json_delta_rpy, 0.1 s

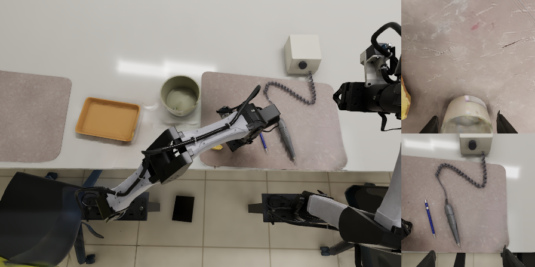R 276 -355 316, 47 0 -88, -1 -100 0, 62. L 239 -107 26, 6 3 -100, 55 -84 1, 54. Camera -2 16 871, 30 1 -95, 1 -100 -1

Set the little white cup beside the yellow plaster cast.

{"left": {"position": {"x": 0.3, "y": -1.1, "z": 3.8}, "rotation": {"roll": -0.5, "pitch": -0.2, "yaw": 0.0}, "grip": 0.70}}
